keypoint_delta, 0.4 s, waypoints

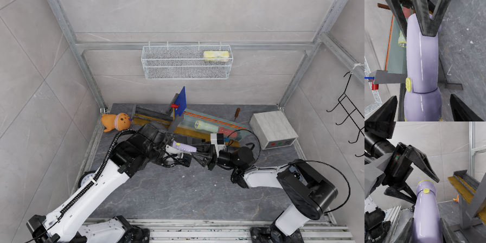R 38 627 371, -96 -23 14, 11 14 98, 35. L -50 607 378, 34 72 60, -27 69 -68, 73. Camera 896, 0 77 63, 100 0 0

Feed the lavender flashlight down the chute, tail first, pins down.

R500500500504505535496495466 L500502500503496503501503496
